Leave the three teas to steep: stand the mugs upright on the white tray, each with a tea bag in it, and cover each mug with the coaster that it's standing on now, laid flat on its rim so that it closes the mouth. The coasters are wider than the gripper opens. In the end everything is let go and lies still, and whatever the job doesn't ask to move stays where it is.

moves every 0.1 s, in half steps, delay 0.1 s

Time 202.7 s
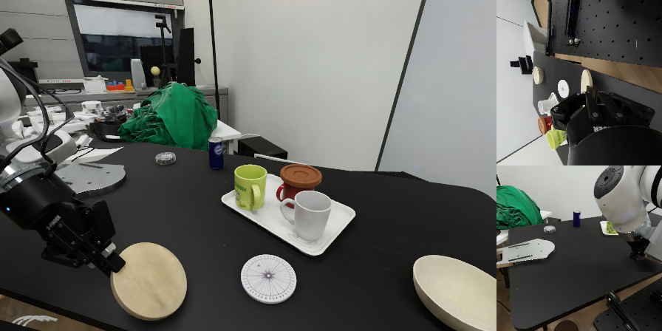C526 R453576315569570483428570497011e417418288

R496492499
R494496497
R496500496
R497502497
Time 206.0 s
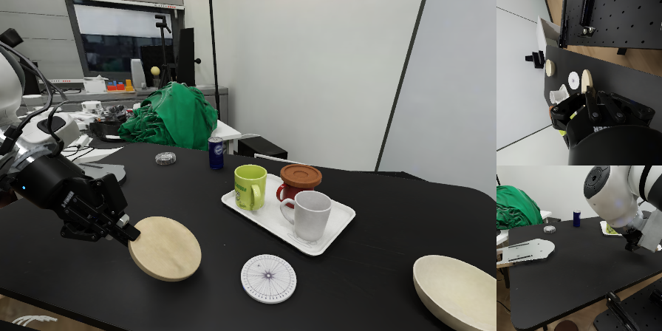C526 R457569324578562488438578494011e417418288

R545476574507492481490
R554474585507490481490
R545478568505492483490
R547478573504492482490
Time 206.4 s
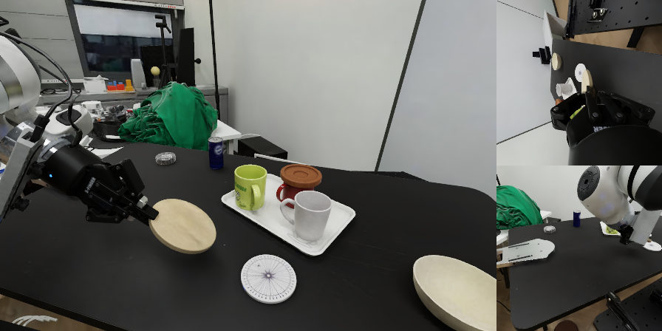C526 R462566334582557492443582495011e415420291

R551478577502492480490
R556476589504490479490
R548480571502490483490
R548480574502490480490
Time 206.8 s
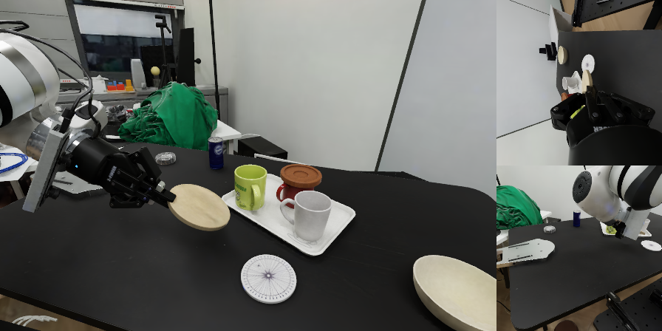C526 R467564344586551495449586496011e413423295

R550478578502490480490
R556474589502488477490
R547478573501490482490
R548480574501490482490
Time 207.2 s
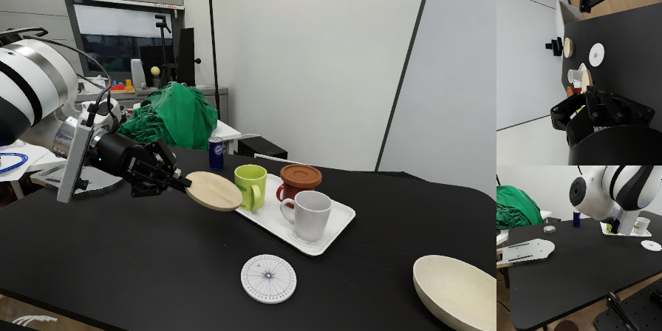C526 R473562354590544499456590495011e411426299

R548482580502490480490
R554480591504490479490
R545482574502492483490
R547488578501490479490
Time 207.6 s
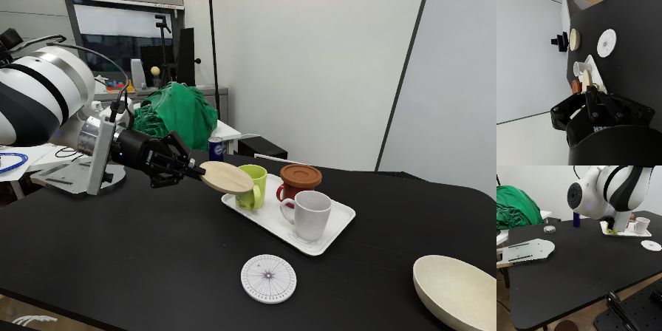C526 R479560364592538503462592496011e409431304

R547492578502488477490
R545496580502488474490
R543498574504488476490
R532496556504490482490
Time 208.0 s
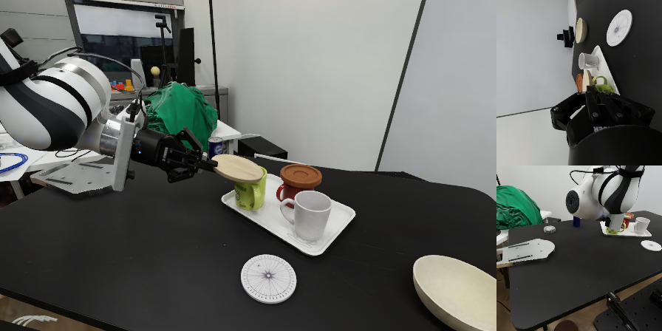C526 R484560373595531506470595495011e407437309

R525504543504490482490
R518510534507490481490
R516512529507490481490
R513512527507490481490
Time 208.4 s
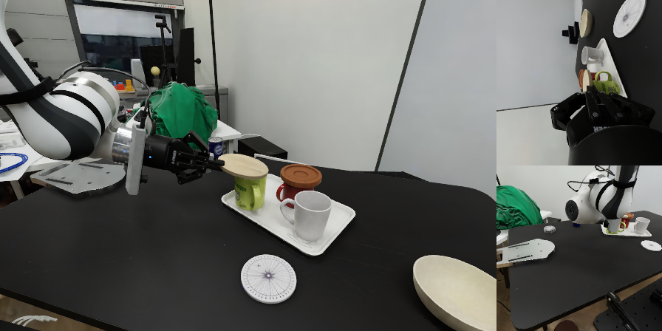C526 R487563378597524509477597495011e404444314

R510510527507492484490
R506508525507492484490
R505506524505490486490
R503506523505490486490
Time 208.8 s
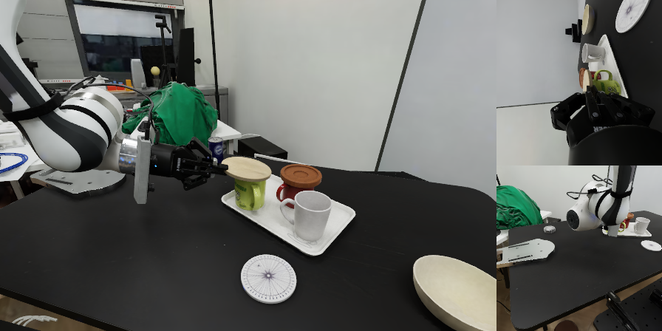C526 R489565380598519510481598495011e402449317

R502502521507492487490
R499496518507492490490
R498494517505492491490
R496492516503494494490
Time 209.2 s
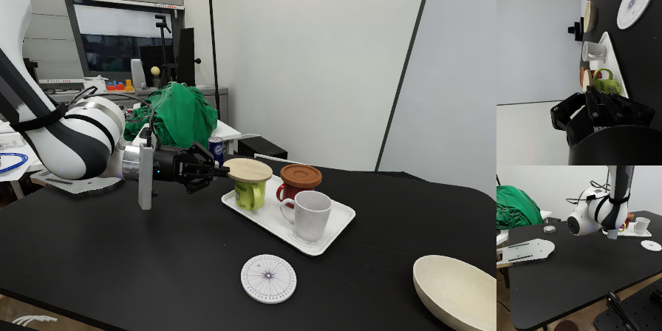C526 R490567381598516512485599496011e401453318

R496490513504494496490
R495490511504494496490
R496490510504494496490
R497492506
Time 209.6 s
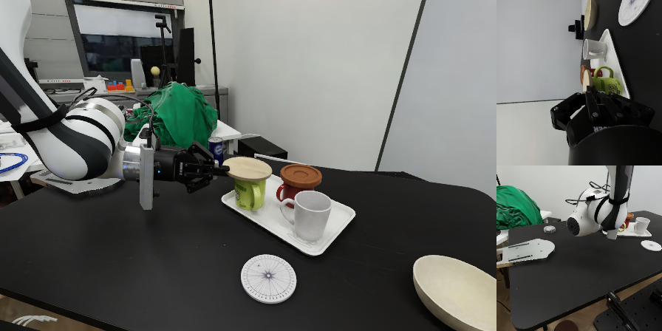C526 R489567382598514514486599497011e400453318

R500494500
R501496499
R503498497
R503498497
